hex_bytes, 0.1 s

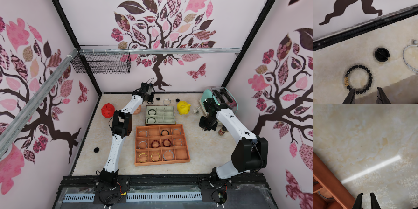R 318 751 412, -1 100 8, 90 5 -44, 11. L -51 795 738, 27 73 63, 93 -2 -38, 29. Camera 883, 0 77 64, 100 0 0

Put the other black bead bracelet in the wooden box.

800800800800800800E107D07DC8378037ED7EEB13
